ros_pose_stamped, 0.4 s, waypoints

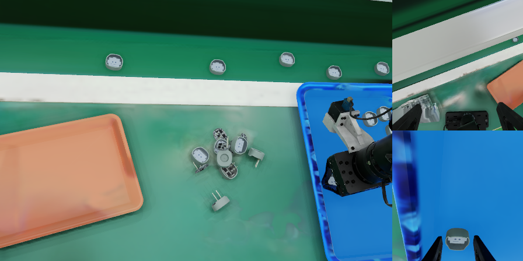R 302 -370 21, 0 0 -100, 51 -86 0, 40. L 189 353 302, 47 -1 -88, 0 -100 1, 95. Camera 0 1 705, 40 -15 -90, 25 -93 26
right_pose: {position: {x: 0.3022, y: -0.3698, z: 0.0215}, orientation: {x: -0.965, y: -0.262, z: 0.000, w: 0.001}}
right_gripper: {position: 0.0403}
left_pose: {position: {x: 0.1892, y: 0.3534, z: 0.3022}, orientation: {x: 0.970, y: -0.001, z: 0.242, w: 0.003}}
left_gripper: {position: 0.0946}

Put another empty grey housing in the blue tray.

right_pose: {position: {x: 0.2967, y: -0.3700, z: 0.0537}, orientation: {x: -0.962, y: -0.274, z: 0.013, w: -0.002}}
right_gripper: {position: 0.0408}
